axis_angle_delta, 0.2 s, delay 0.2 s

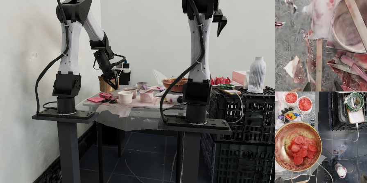R 270 -275 305, 46 -1 -89, 2 -100 2, 92. L 333 145 51, 9 -41 -91, -99 -16 -2, 26. Camera -653 -174 248, 96 20 -21, 20 -98 0

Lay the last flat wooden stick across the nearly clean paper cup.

right position: 0.0 0.0 0.0; rotation: 0.62 -0.38 -0.69 0.1
left position: 0.4 -0.2 0.1; rotation: -0.79 -0.25 -0.56 0.8; gripper: 2.6
